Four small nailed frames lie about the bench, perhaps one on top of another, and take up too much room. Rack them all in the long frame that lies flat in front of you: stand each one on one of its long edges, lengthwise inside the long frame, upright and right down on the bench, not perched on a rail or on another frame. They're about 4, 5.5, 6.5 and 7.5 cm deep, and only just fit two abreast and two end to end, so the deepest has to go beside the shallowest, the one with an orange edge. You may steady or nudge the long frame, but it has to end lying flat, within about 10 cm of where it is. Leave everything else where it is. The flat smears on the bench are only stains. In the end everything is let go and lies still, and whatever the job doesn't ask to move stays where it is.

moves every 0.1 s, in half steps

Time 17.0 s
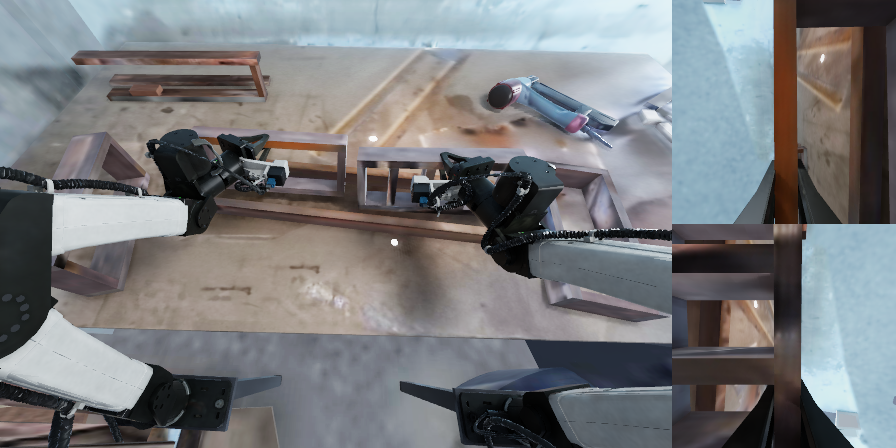C560 R556596349472518594494402517019 L460596361552514584498599485019

R489350502595500523490 L518392483579510491490
R492370500584498521490 L516388489575512493490
R494386499571494520490 L517388495571512494490
R499394506559492522490 L516384503567514493490
R502402513551490522490 L516382511564514495490
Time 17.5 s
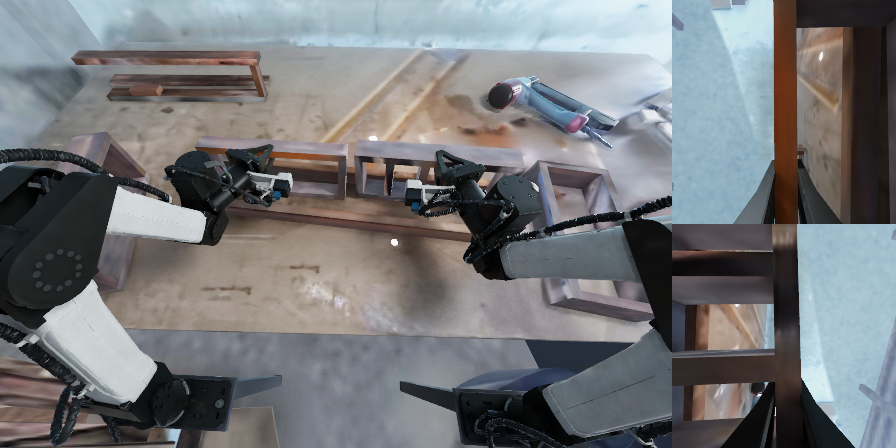C560 R554598352471501596492400498019 L461603363553506585499600493019

R501404525544490523490 L516378520560516496490
R507398536542492523490 L517382528554514495490
R501374535548492514490 L516384522552512496490
R500372533549496508490 L513388515550512496490
R499376524549498508490 L511392508547510497490
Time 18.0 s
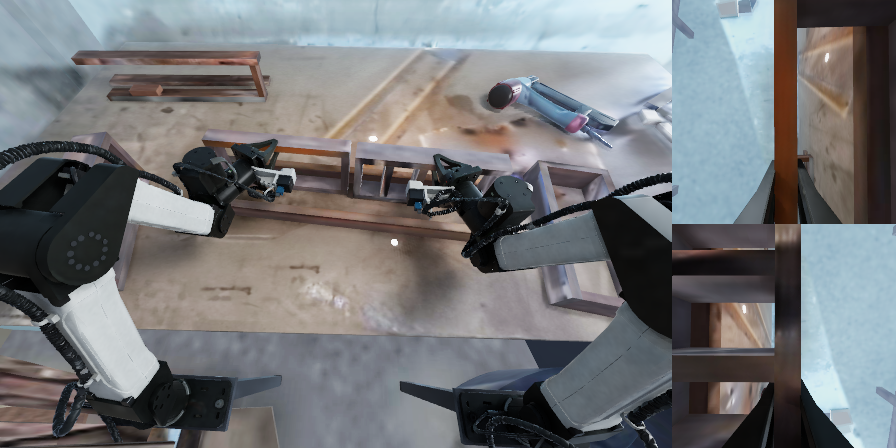C560 R555603355466502594500400502019 L463603367556503583500600497019

R500380520549500508490 L509398504545510497490
R501394516545502507490 L508410500542508496490
R503406515542502504490 L508420500539508498490
R502426513534502505490 L506438499533508498490
R502444513528502504490 L506454501527508497490
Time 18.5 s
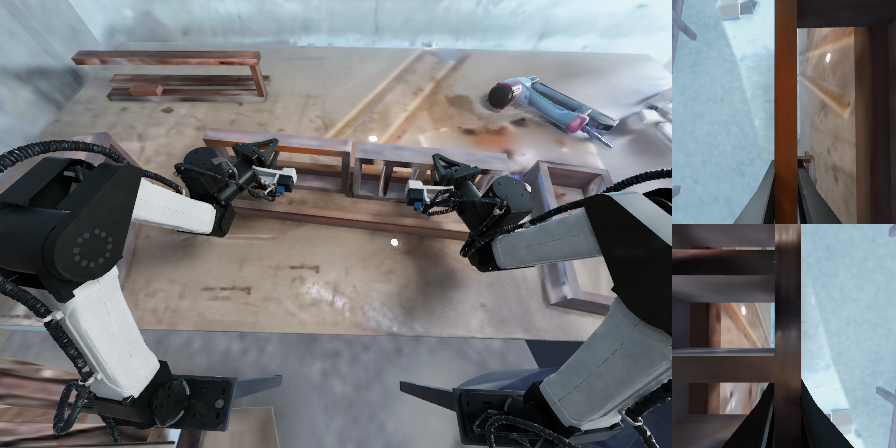C560 R555604356465501594501400501019 L463603368556501583500600498019

R502464513520504502490 L508472502521508498490
R502484511514504501490 L508490502515508499490
R502496511508504500490 L506502501510508500490
R502510511504504501490 L505512503506508501490
R502514511502504500490 L505516503504508501490
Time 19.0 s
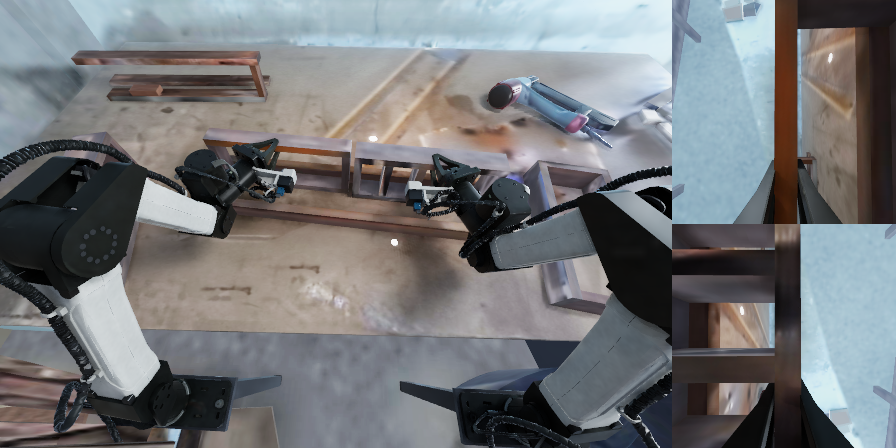C560 R555604356465499594501400499019 L463603368557499582501600501019

R502520509500504500490 L505520503502506502490
R502518509 L505520503500506502490
R502518509 L505520503500506502490
R502518509 L505520503500506502490
R502518509 L505520503500506502490
R502518509 L505520503500506502490
R502518509 L504520503500506502490
R502518509 L505520503500506502490
R502518509 L505520503500506502490
R502510509496504499540 L505510503500506502540
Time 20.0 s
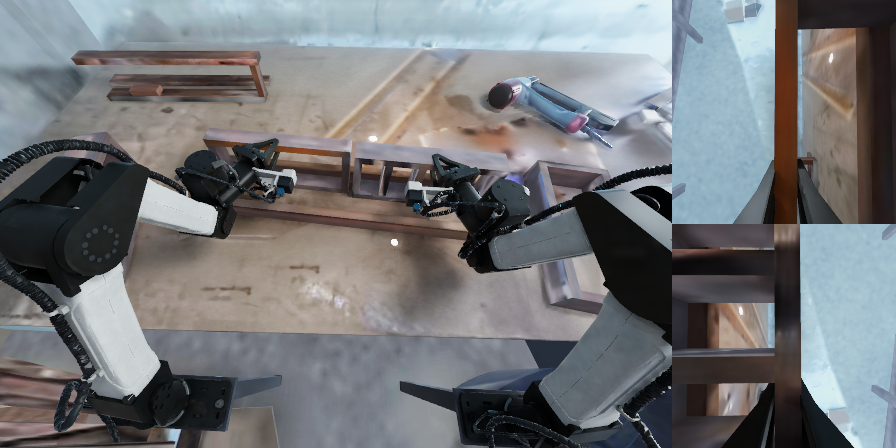C560 R555604356465498594501400498023 L463603368557498582501600501023

R502502509496504499540 L504500503500506502540
R502492509498504500540 L504490503500506502540
R502476509500504500511 L504470501504506503512
R504470503502504500505 L503462496506506501506
R507464497 L502458492510506502500
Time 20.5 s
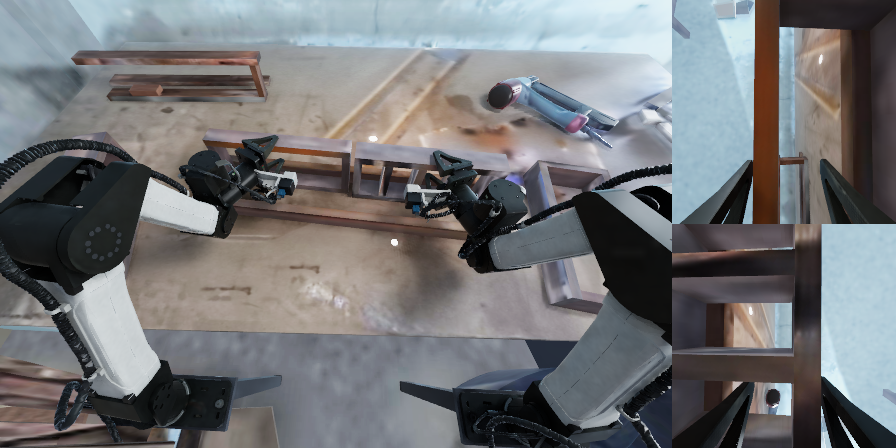C560 R555608356465504594500400504066 L463608368557505582500600494067

R512458482506504501500 L493452482512506500500
R517458467506504501500 L487448475512506500500
R522464443500504502500 L478448459510506500500
R524468431498504502500 L469452449508506502500
R525466425493506505500 L468452436504508501500
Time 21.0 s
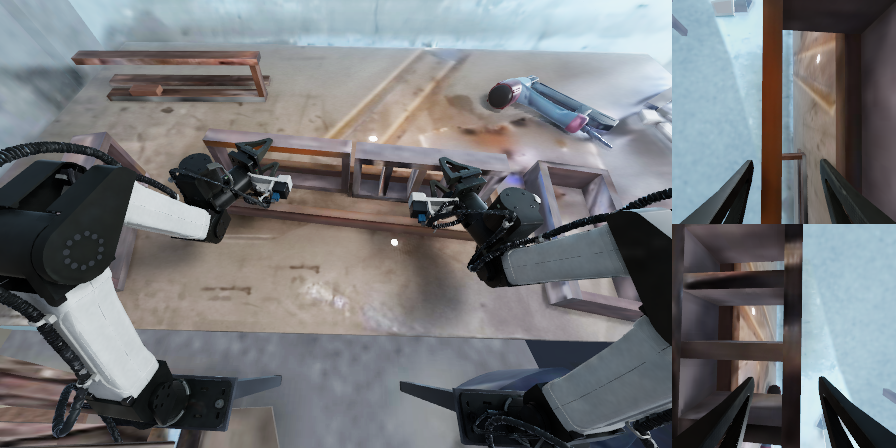C560 R556605347465507593500400507066 L460606364556506583500600492067

R529464426491508506500 L469450431502508502500
R535468436483512513500 L472450427500506502500
R539476447478518520500 L471452429500502502500
R554494464472528529500 L466460436500494502500
R564512476469534535500 L458468443499486504500
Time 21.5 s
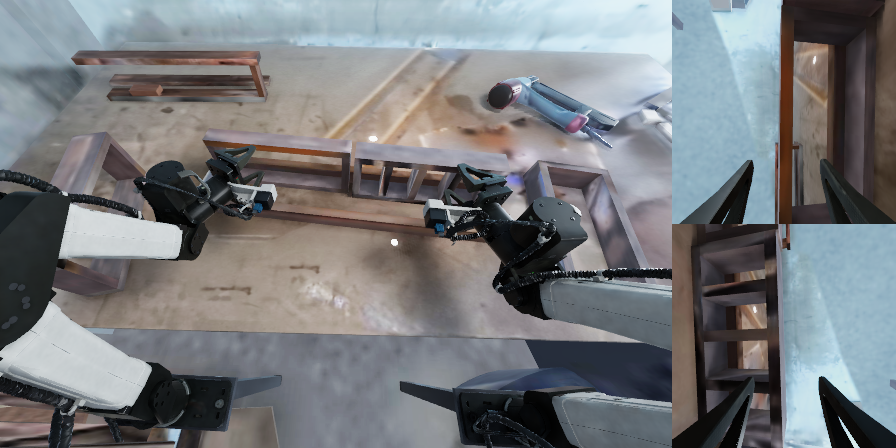C560 R561598336469512594508401515066 L454602352554511584500599487067

R578524485465542540500 L446474454501474504500
R586526491465546542500 L433478466503464505500
R587520491467548544500 L419482478507454505500
R587514491471548545500 L411482484509448504500
R585504495473548544500 L407478487511444504500
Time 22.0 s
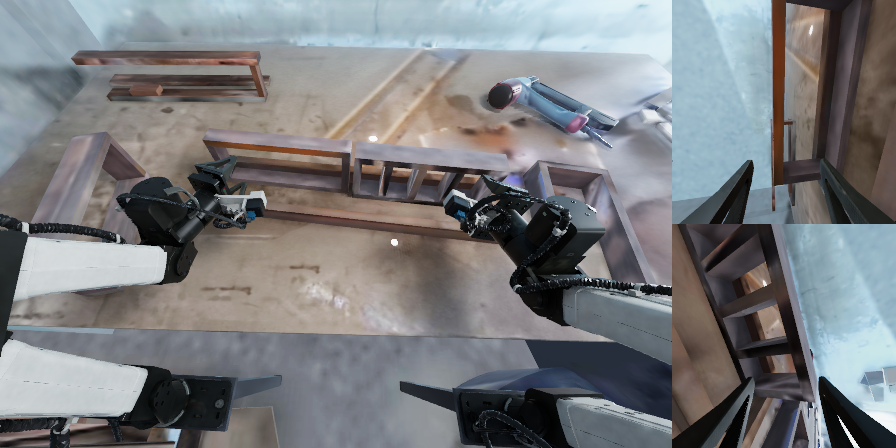C560 R574605333487529595534412532066 L443604346533517593500598482067

R584494498477550544500 L402468489515444505500
R583486502479550543500 L402456489520442504500
R583484502479550543500 L400452488522442504500
R584488498477550542500 L401450486524442503500
R580490496477548542500 L401450484524442503500
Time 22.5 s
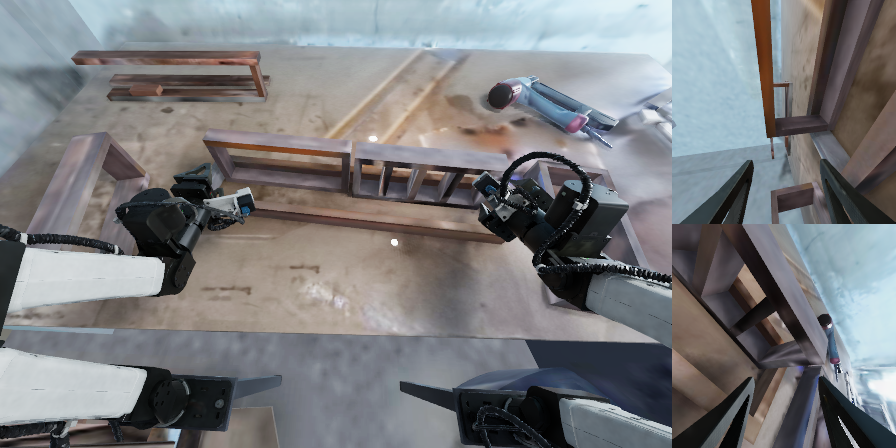C560 R588608333503546589562429534066 L428606344499518598500598482067

R579490493477548542500 L402450482524440503500
R577492491477548542500 L402452480524440503500
R577494491477548542500 L402458480522440502500
R575502491475548542500 L402466478522440502500
R573512490471548541500 L402474478520440502500
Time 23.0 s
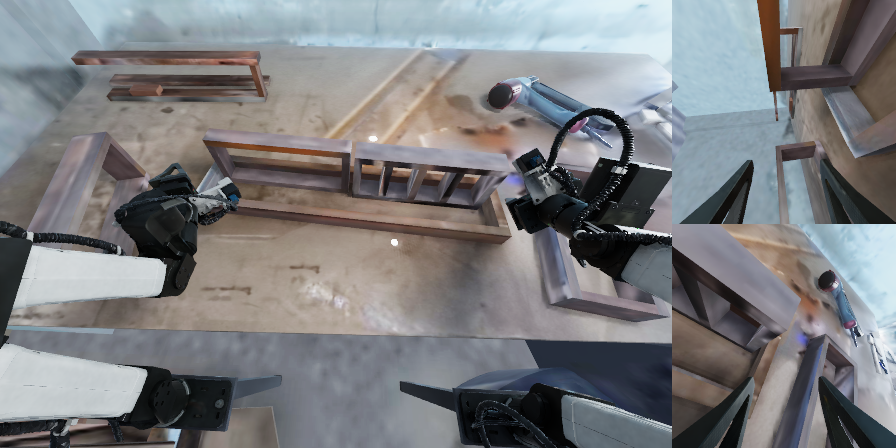C560 R602607333514560579584451523066 L412605342465514593501599486067

R572518488469546543500 L402474478520440502500
R570516486469546543500 L402464480522440500500
R571514484471546541500 L403456485524440501500
R564514484471544543500 L405456485526442501500
R558516483471542543500 L405462483524442503500
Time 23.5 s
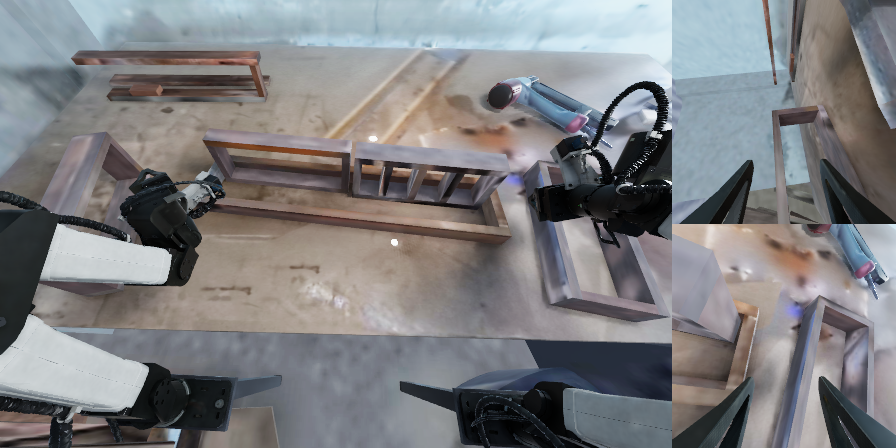C560 R617609332518576562596474505066 L396605339435510575501599488067

R556514483471542545500 L412468480522444502500
R553514482473540544500 L418468482522448502500
R543514480476536540500 L430468482522456502500
R533514480476532536500 L440472484520462502500
R518510481482524529500 L456474487518472502500
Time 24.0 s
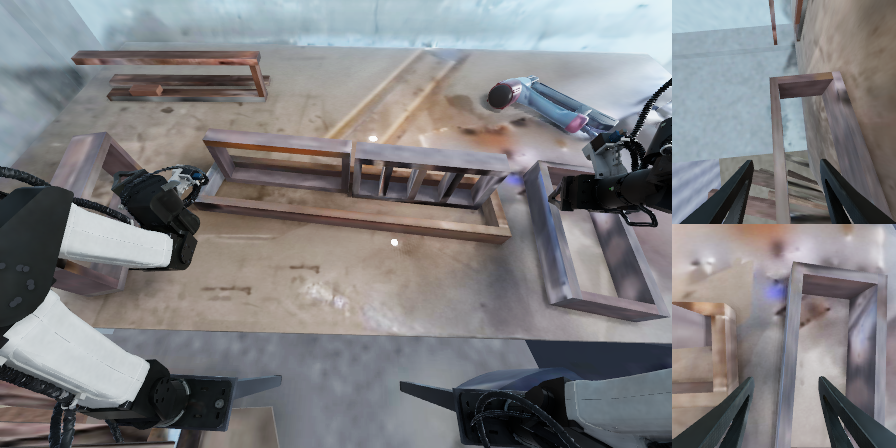C560 R627612332513587547599493485066 L383605337416506554502600491067

R511506484485520524500 L465476491518478502500
R505502485491514516500 L477476493516486501500
R502500490494510511500 L482478496516492501500
R502498492496506509500 L486476497514496501500
R503496496498506508500 L488478500514498501500
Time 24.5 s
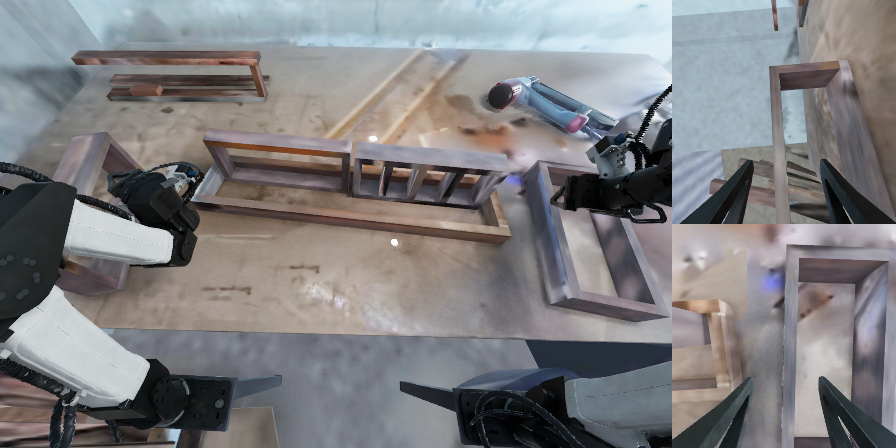C560 R628613330509590542598499481066 L381605336413505549502600492067

R504496499499506506500 L487478502514498501500
R506496499499506504500 L487478502514498501500
R506496499499506504500 L489478502514498501500
R506496499499506504500 L489478502514498501500
R506496499499504504500 L489478502514498501500
R506496499499504504500 L489478502514498501500
R506496499499504504500 L489478502514498501500
R506496499499504504500 L491480502512498500500
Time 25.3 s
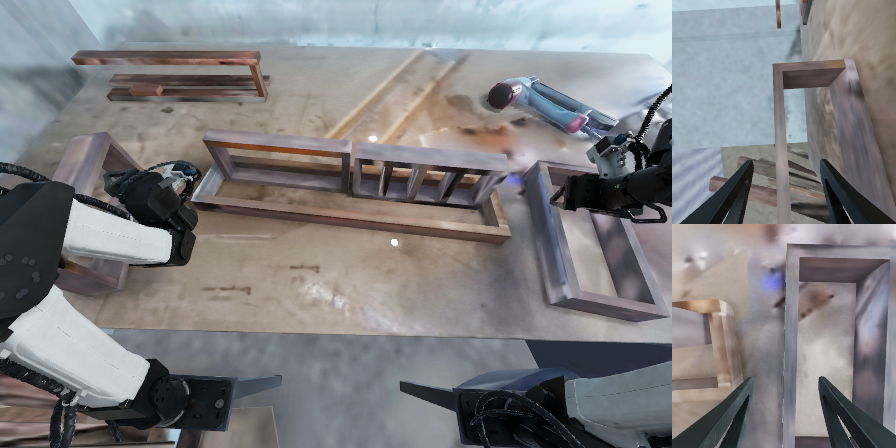C560 R628613330509590542598499481066 L380603336412504548502600495067

R506496499499504504500 L496486501510500502500
R506496499 L498494502
R502498498
hold
hold
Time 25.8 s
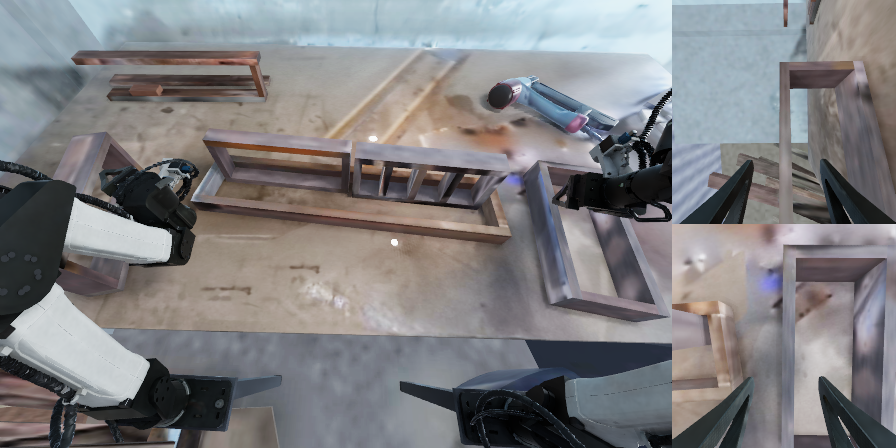C560 R629612330509591542598500479066 L380602336412501547501600500067

hold
hold
hold
hold
hold
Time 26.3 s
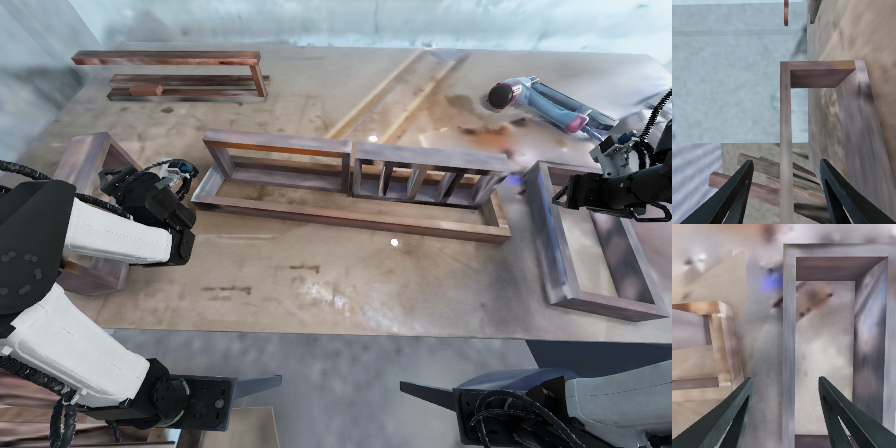C560 R628612330508591541598501479066 L379602336412501547501600499067

R500504500 L496502499498500500500
R502510500496500501500 L490502498498496500500
R502526498491502502500 L475502493498492498500
R502540498487502504500 L463502491498488498500
R503558495483502503500 L447502489498482498500
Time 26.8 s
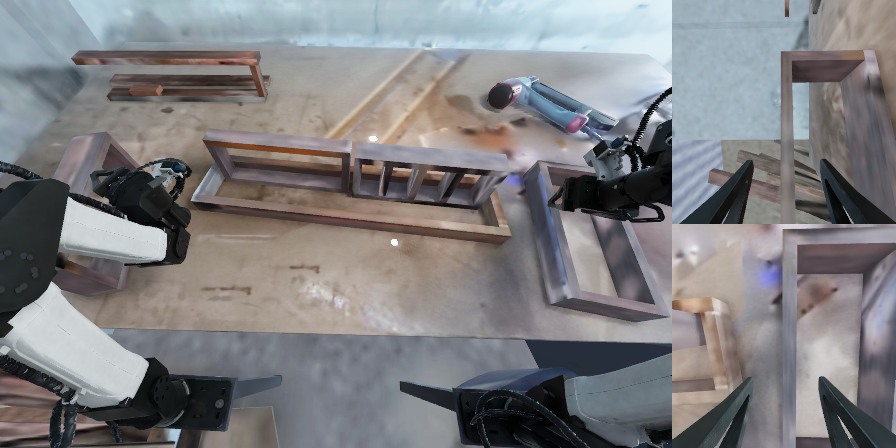C560 R628617330506592538598502478066 L375601334410501543501600500067

R503568495479500502500 L437506487498480498500
R505572495475500501500 L431510486496476497500
R507574493473500501500 L430512482495474497500
R508564491476502499500 L438510484495476497500
R506556489478500498500 L448510484495480497500
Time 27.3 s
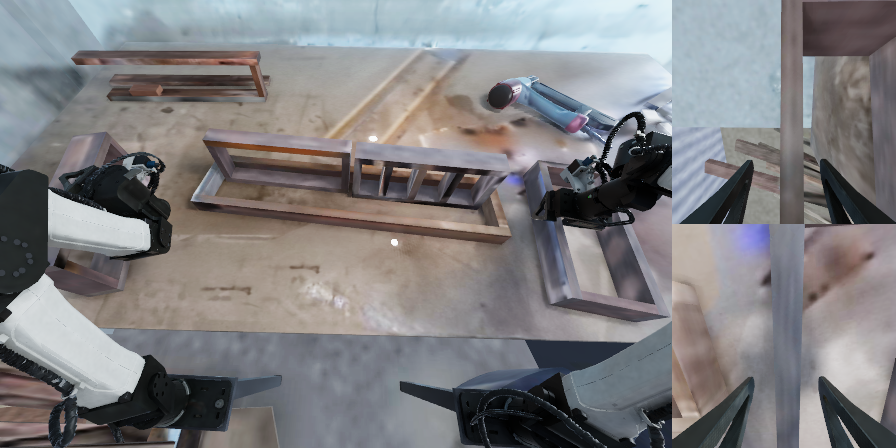C560 R629631330501597526597505477066 L361601332405500530501600501068

R506538489482500496500 L464512487495484497500
R504526491487500495500 L475512491495488497500
R502514490489500494500 L487510495496492497500
R502508492491500494500 L495508497496494497500
R502506492493498495500 L496508497496496497500
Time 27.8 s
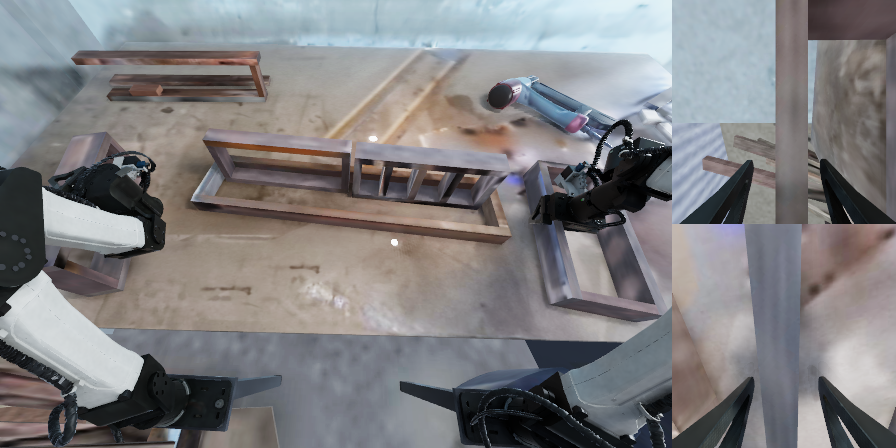C560 R630635330501598522597504477066 L357601331403500525501600501068

R500506492493498495500 L498508498496496497500
R498506491493498495460 L498508498496496497460
R498506491493498495460 L498508498496496497460
R498506491493498495460 L498508498496496497460
R498506491493498495472 L498508498496496497471
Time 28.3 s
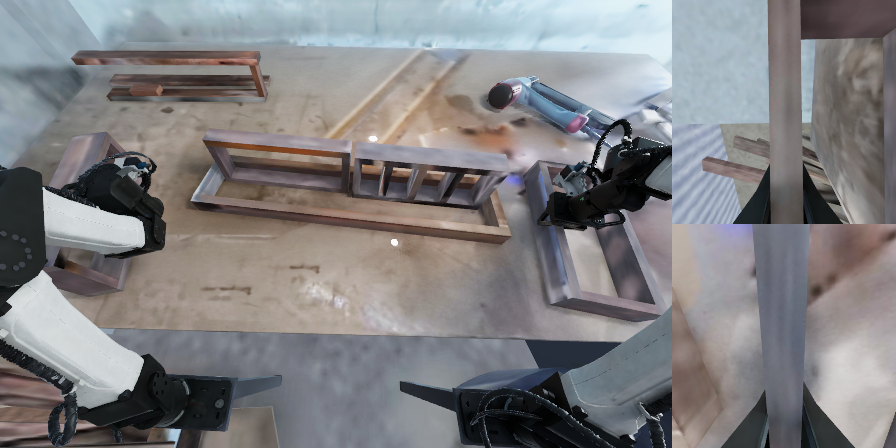C560 R630635330501598521597504477019 L357602331403501525501600499019

R502506490493500495481 L498504498498496498481
R502506490495500497481 L498502498498496498482
R502506490495500497481 L498502498498496498482
R502506490495500497490 L498502498498498498482
R502502490495500497490 L498494498
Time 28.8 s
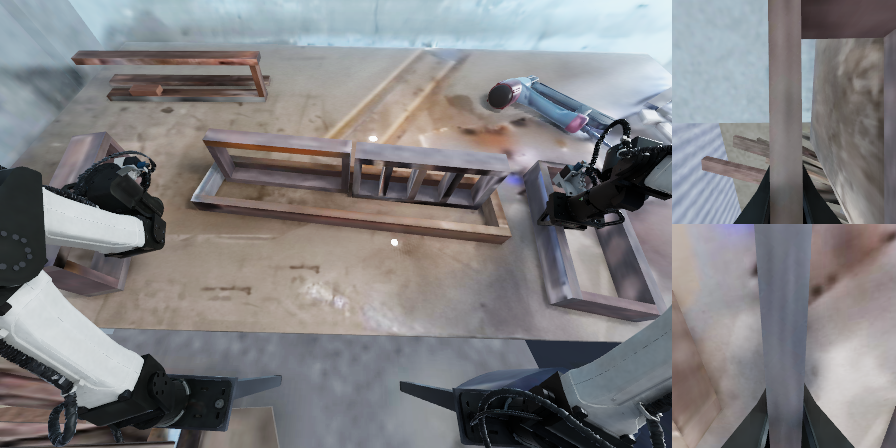C560 R630635330501598521597504478019 L357602331403501525501600500019

R502496490495500497490 L500488498502498498490
R502482490495500497490 L500466498506498501490
R502468490495500497490 L500444498510498502490
R502446492495500497490 L501412496516498503490
R502428492495502497490 L503380496519498506490
R502410492495502497490 L509350498523500509490
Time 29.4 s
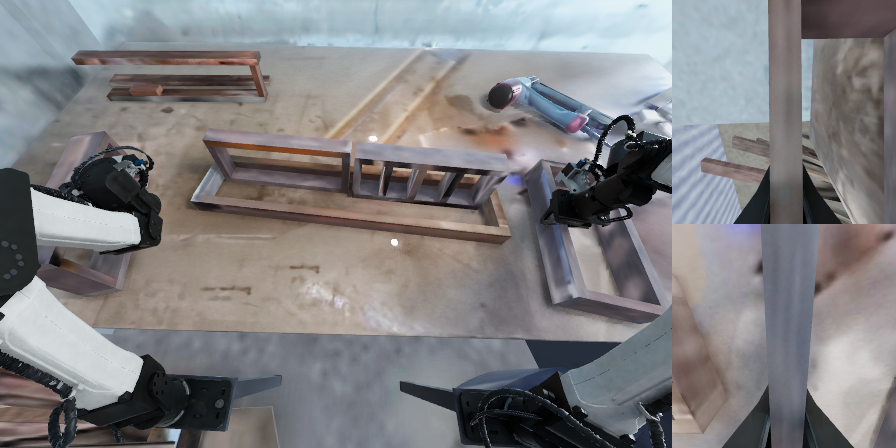C560 R629631329499599517597505478019 L357600331403505524504600497019

R505392497499502494490 L512324500529500510490
R507384504504500491490 L518300502536500513490
R510380510508498489490 L524282503544498515490
R512386513511498488490 L527282499546498515490
R512392511511498486490 L531294498546500515490
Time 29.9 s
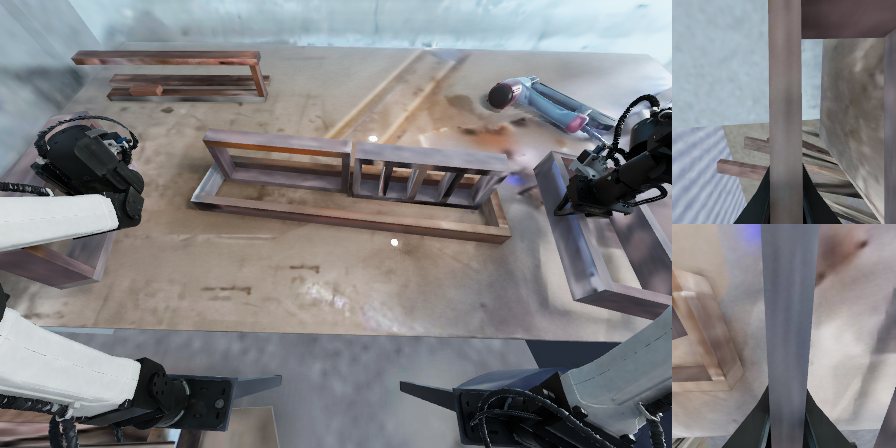C560 R629620328497599513597506476019 L357584332403505523504600496019

R511408508511498486490 L528320493542500513490
R509418508511498486490 L525344489538500512490
R509430506511498488490 L519364485538498512490
R510434510513498486490 L518372483538500512490
R512436513515498485490 L518370483542500513490
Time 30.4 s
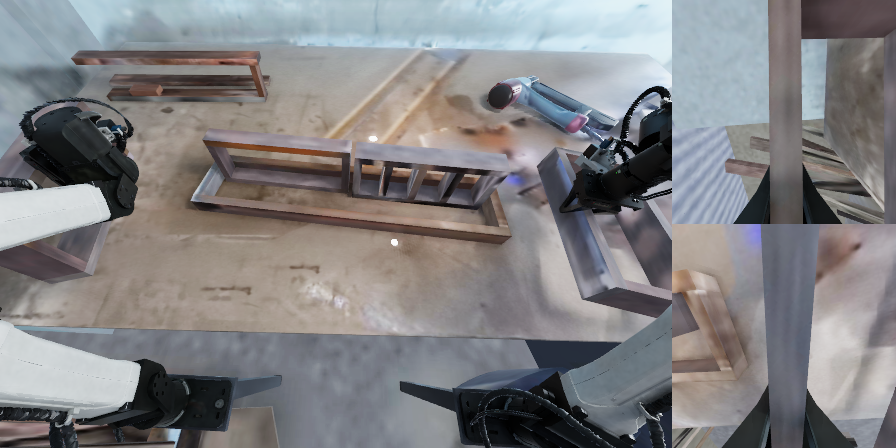C560 R628616327496599511597507476019 L359580333403505522504600493019

R515438515515498485490 L517368485544500513490
R515438517515498485490 L517364485546500513490
R515438517515498485490 L517364485546500513490
R515438517515498485490 L517364485548500514490
R515438517515498485490 L517364487548500514490
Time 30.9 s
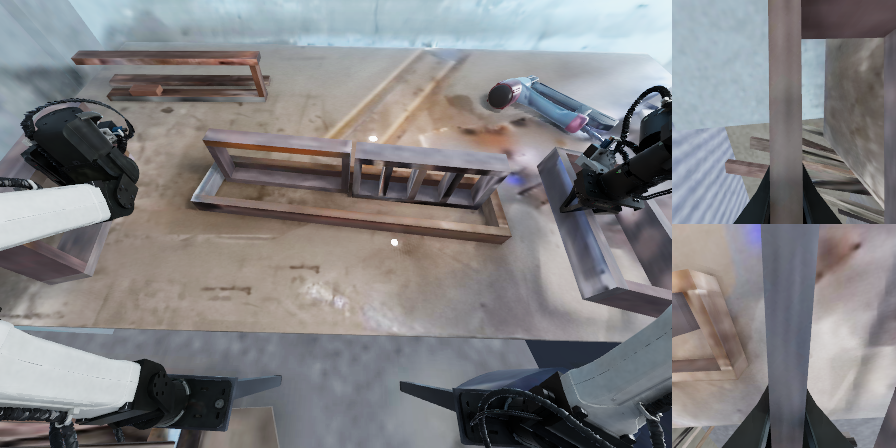C560 R628616327496599511597507476019 L359580333403506522504600492019

R515438517515498485490 L517364487548502514490
R513444515515498485490 L517362487548502514490
R512450511513498486490 L517362487548502514490
R510452510513498486490 L517364487548502514490
R510452510513498486490 L517364487548502514490
R506448509513500488490 L522362484548504514490
R502444509514502491490 L526362483548506514490
R490434508515508497490 L537362479546514513490
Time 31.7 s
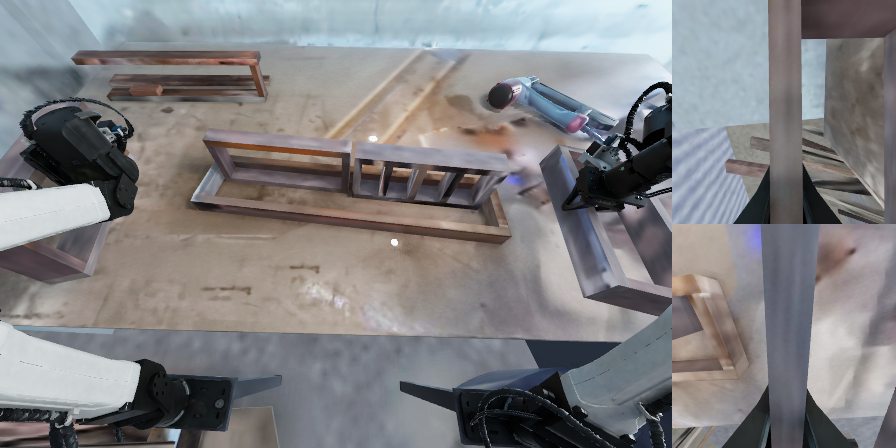C560 R628615328496599512597507475019 L359579333403505523504600493019

R480422506518514502490 L548364475547520511490
R464406505522522511490 L564370468543532511490
R450392504525526515490 L574382468539540508490
R438376502529530520490 L584390468537548507490
R433368501531534520490 L587394473538552506490
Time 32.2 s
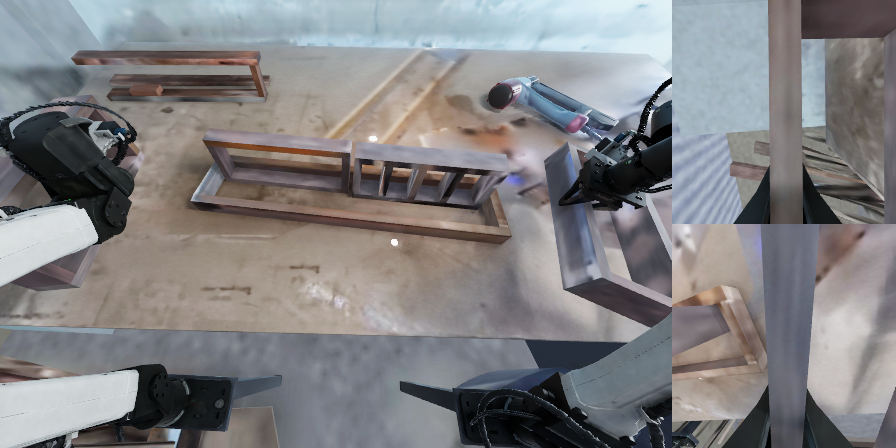C560 R622609327487598517590519461019 L368574327407506537504600493019

R429370500532534523490 L589394475538554506490
R425378497531536527490 L591394475540554504490
R424388493531536529490 L591394475540556502490
R419400488531534531490 L591396473540556502490
R417408487530534533490 L593394476542554502490
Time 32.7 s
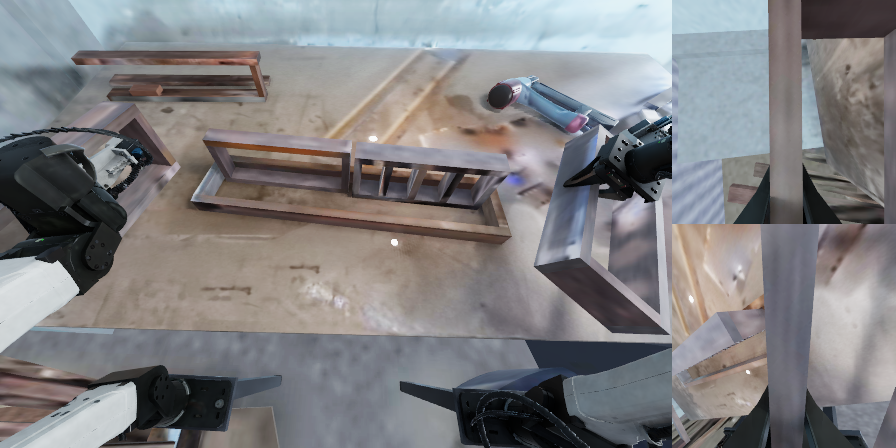C560 R611594325479593531574536444019 L382572322423510562505599490019

R419408496535534531490 L594394478542554502490
R423404507541534529490 L595394484543556500490
R426398514548534526490 L594392488543556500490
R427396516550534524490 L596390497543556500490
R429394518552534525490 L598388501543556498490
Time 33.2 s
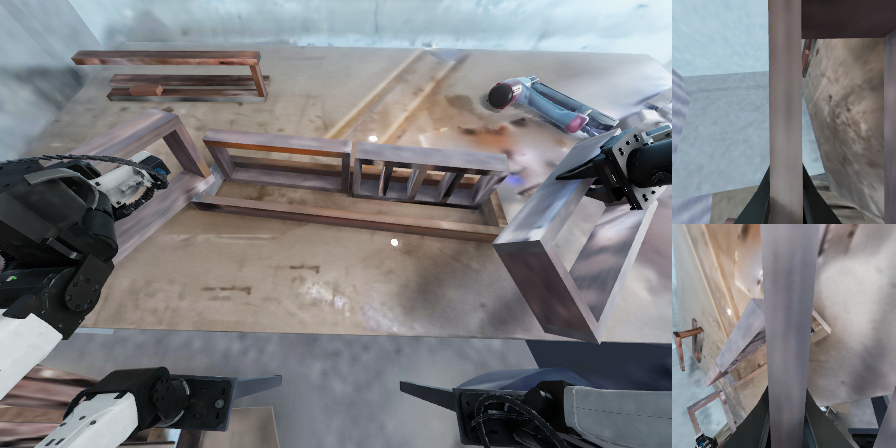C560 R598584322476585547553552433019 L397572321444515581505599485019

R431396521555534523490 L600386508545556499490
R432396523556534524490 L602382512547556499490
R434396525561534522490 L603376517549556498490
R441392529562536518490 L602370518551556498490
R448392536564536515490 L602364520554554496490
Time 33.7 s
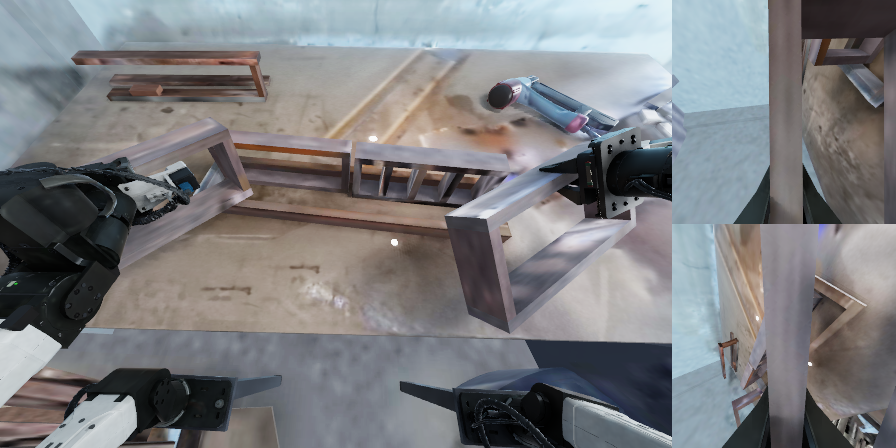C560 R584577319478574564530567433019 L412575325471521593504598479019

R453388544569538514490 L603360525554554496490
R457390553573540513490 L606358533554556496490
R460388559575542511490 L607352538556556495490
R462384566579544512490 L610336542560558494490
R466376569584544511490 L611312547569558493490
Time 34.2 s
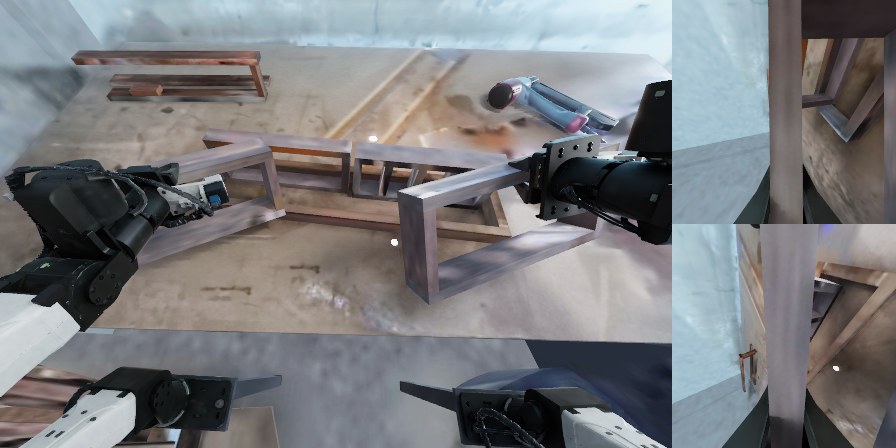C560 R571577322490563577516577439019 L427585330497532595502595468019

R468368569589546512490 L612294551575558493490
R471360565593548513490 L614286553577560491490
R471356564595548513490 L614288553577560491490
R471358564595550513490 L616294552575560491490
R473368562593550515490 L615300547575560491490
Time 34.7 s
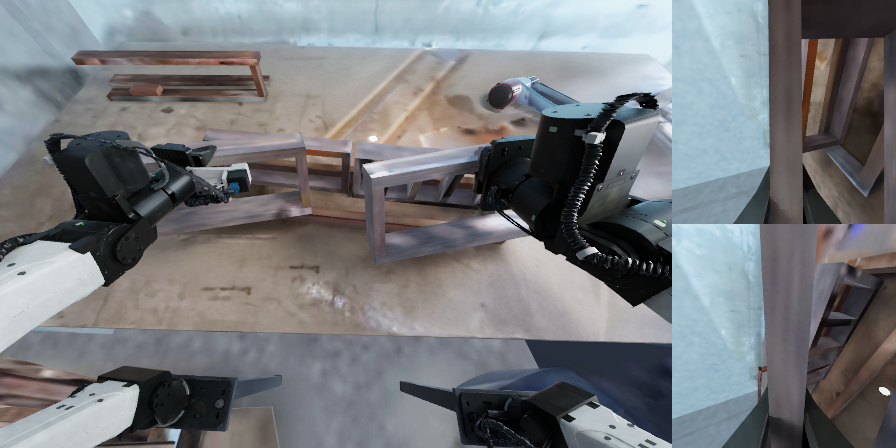C560 R560575330508542590511590457019 L442584341525531592500595468019

R474376556593550516490 L614304543575560491490
R483376544588546518490 L603304535575554491490
R492372531584542521490 L595302527573550490490
R504368519577536522490 L578302516573540490490
R511372508569530522490 L566304509573534490490
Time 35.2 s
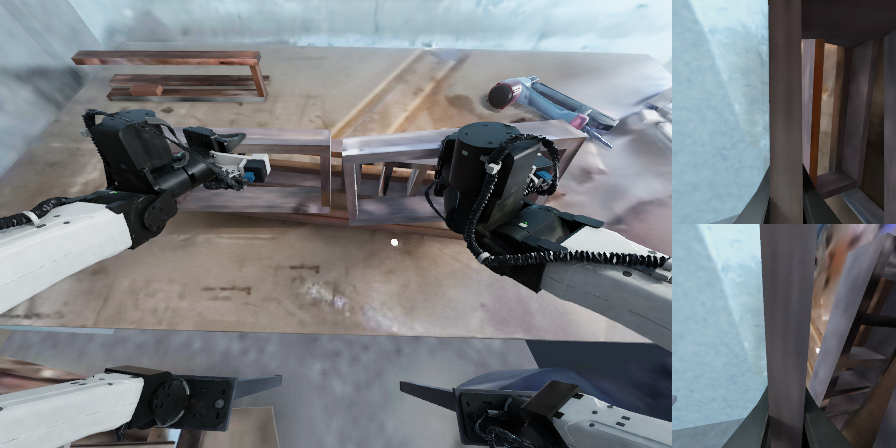C560 R552574338524521595509597477019 L454583349544529585498595469019

R516380501559522520490 L551308502571526490490
R515392495551516518490 L541314498569522491490
R512402492545510517490 L537316497569520491490
R510408492541508518490 L535316497569518491490
R505414493539506518490 L533316496569518491490
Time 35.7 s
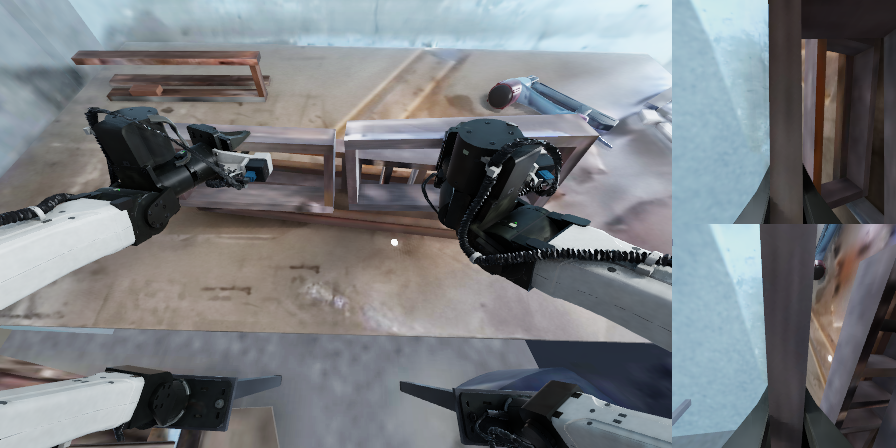C560 R554570339530514594508598483019 L456583349548527584497595470019

R505416493539506518490 L533314496569516491490
R504416493539504518490 L533316496569516491490
R504416493539504518490 L533316496569516491490
R504416493539504518490 L531316496567516491490
R504418493537504518490 L531316496567516491490
R504418493537504518490 L531318496567516491490
R504422493539504518490 L533318496569516491490
R505424493539504518490 L535320497571518492490
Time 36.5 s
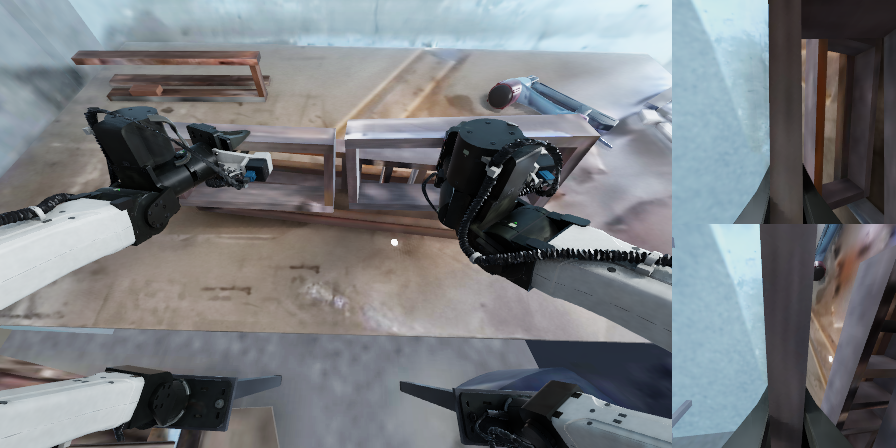C560 R554570339530513594507598484019 L456582349548527584497596471019

R507432493543504521490 L537322497575518491490
R507438495545504521490 L539328498579520491490
R511448496550506524490 L544334496586520491490
R513450496552506527490 L546342493588522489490
R517448497555506529490 L547350487590522489490
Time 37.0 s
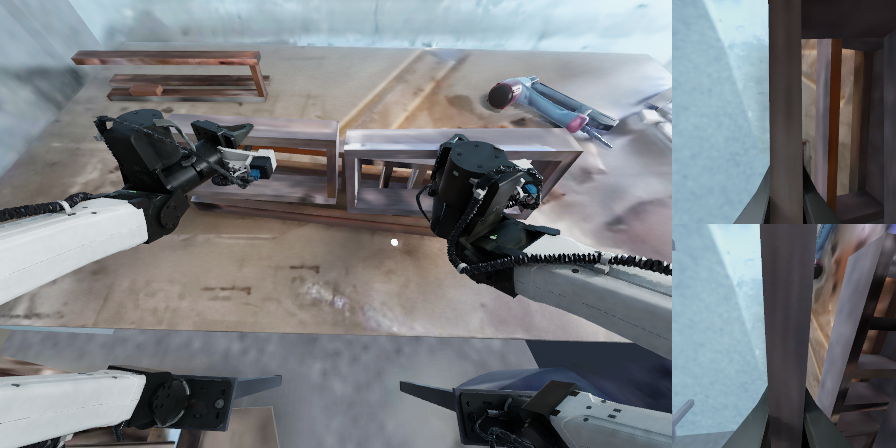C560 R554578339530511595506599486019 L458582353550517585498598481019

R521440496559508532490 L546356483590522489490
R520428494561508533490 L543350478590522489490
R522422492561508533490 L540342473589520491490
R522412490559508532490 L537332469587518491490
R522408490555506531490 L533326466583518492490
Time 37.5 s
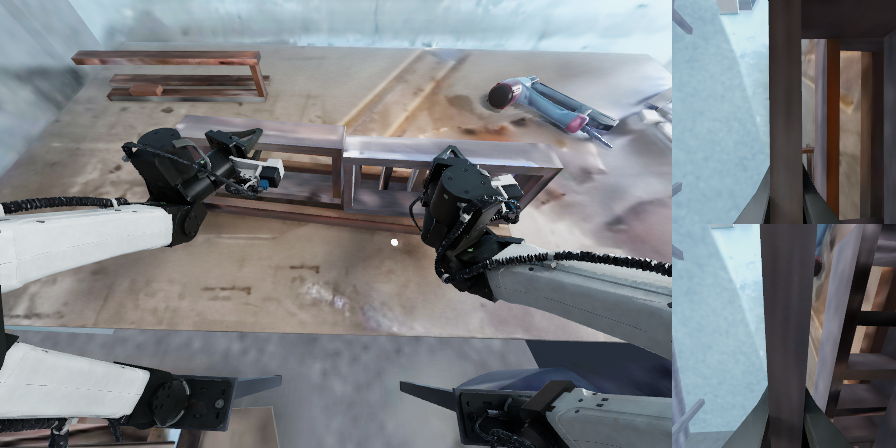C560 R553584340531506595501600494019 L461586355554507584499600492019

R523404488551506529490 L529328465577516491490
R523406488548506526490 L526332464573514492490
R521410488546506526490 L526334464571512492490
R519414487542504523490 L526334462571512492490
R519416487542504523490 L526336462571512492490
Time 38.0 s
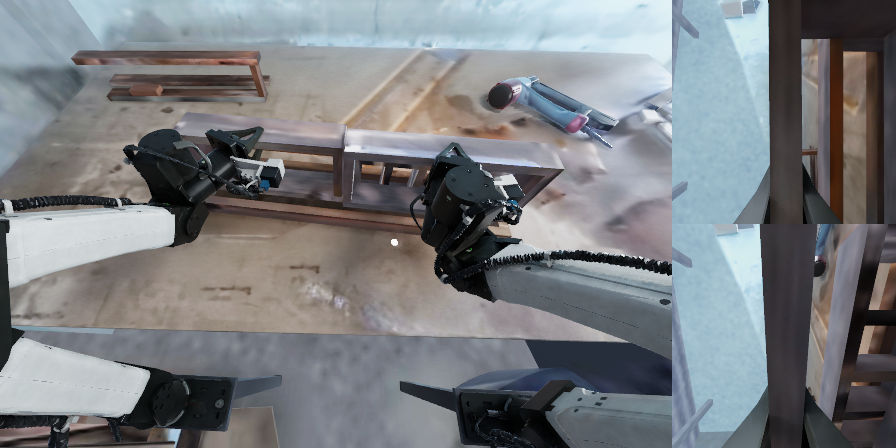C560 R554582340531503595499600497019 L461585355554505584499600494019

R519418487540504522490 L524336464571512492490
R519418487540504522490 L524336464569512491490
R519418487540504522490 L526336464569512493490
R519418487540504522490 L526336464569512493490
R519418487540504522490 L524340462571512492490
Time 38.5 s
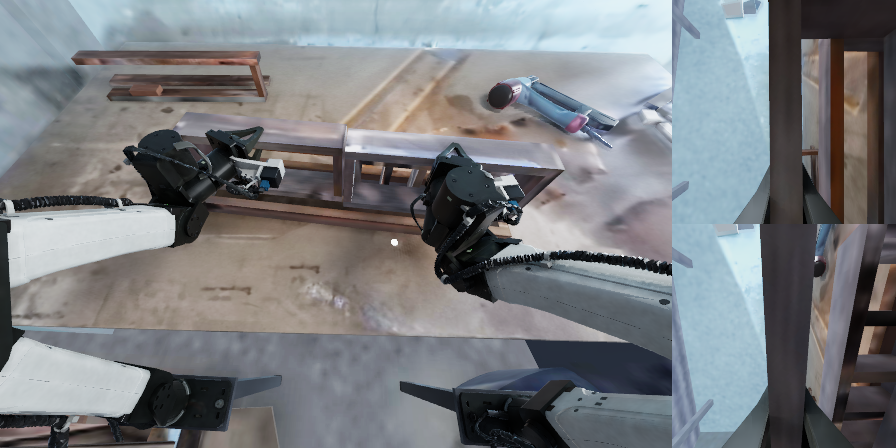C560 R554582340532502595499600498019 L461585355554505584499600495019

R516418489540504522490 L524342462573512492490
R512418490539502520490 L524352460577512491490
R506420489537500520490 L525360458581512492490
R504426491535500517490 L525372456579512493490
R504428491533500517490 L525384458577512493490
